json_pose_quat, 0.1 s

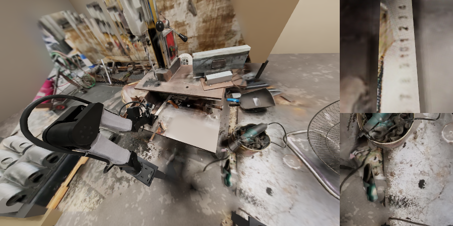R 277 -357 300, 46 -1 -89, 1 -100 1, 92. L 335 383 14, 79 -9 -61, -12 -99 0, 25. Camera 53 3 549, 49 41 -77, 42 -88 -21
{"right": {"position": [0.277, -0.357, 0.300], "rotation": [0.005, 0.972, 0.006, 0.235], "gripper": 0.092}, "left": {"position": [0.335, 0.383, 0.014], "rotation": [0.026, 0.895, -0.054, 0.442], "gripper": 0.025}}

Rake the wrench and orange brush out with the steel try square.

{"left": {"position": [0.305, 0.380, 0.018], "rotation": [0.043, 0.887, -0.089, 0.450], "gripper": 0.020}}
